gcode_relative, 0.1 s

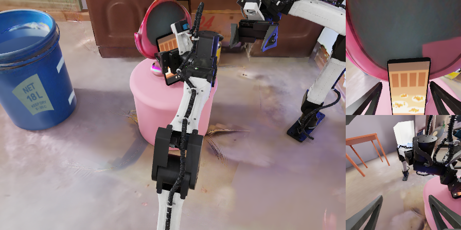R 204 -143 402, -28 95 -13, 94 25 -21, 93. L 393 -7 356, 97 -15 -20, -17 -98 -5, 93. Camera -153 517 865, 49 -48 -73, -70 -71 0

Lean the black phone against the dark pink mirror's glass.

T1 G91 G1 X0.0 Y0.0 Z0.0 A0.0 B0.0 C0.0 S94.0
T2 G91 G1 X-8.1 Y1.8 Z3.1 A-0.1 B-0.1 C0.0 S94.0
